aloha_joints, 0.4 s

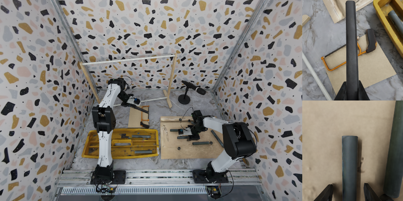R joints 8 97 48 -41 -18 -85, 251 -218 18, -2 29 -96, 100 7 0, 44. L joints -7 133 129 -88 33 115, 427 171 156, -8 -54 -84, -88 44 -20, 14. Camera -125 66 894, 64 -2 -77, -1 -100 1
[-0.115, 2.324, 2.251, -1.538, 0.575, 2.001, 0.15, 0.141, 1.688, 0.839, -0.710, -0.308, -1.483, 0.46]

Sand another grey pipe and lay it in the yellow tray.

[-0.115, 2.324, 2.251, -1.538, 0.575, 2.001, 0.00, 0.147, 1.715, 0.836, -0.685, -0.305, -1.464, 0.47]
